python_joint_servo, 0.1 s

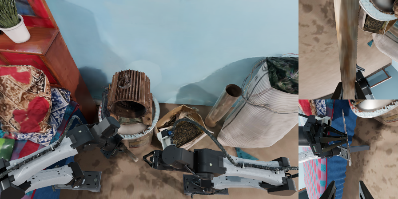R joints 83 52 53 -41 8 79, 57 -30 642, 22 73 -64, 10 -67 -73, 36. L joints -52 61 51 -54 16 -109, 113 84 565, 4 -51 -86, 79 -51 34, 19. Camera -119 -26 1373, 52 0 -85, 3 -100 1
right.servo_j([1.448, 0.902, 0.922, -0.724, 0.132, 1.383])
right.gripper.move(0.036)
left.servo_j([-0.916, 1.058, 0.896, -0.943, 0.283, -1.902])
left.gripper.move(0.019)

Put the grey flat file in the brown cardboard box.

right.servo_j([1.475, 0.917, 0.943, -0.715, 0.207, 1.434])
left.servo_j([-0.888, 1.021, 0.886, -0.864, 0.349, -1.886])
left.gripper.move(0.006)
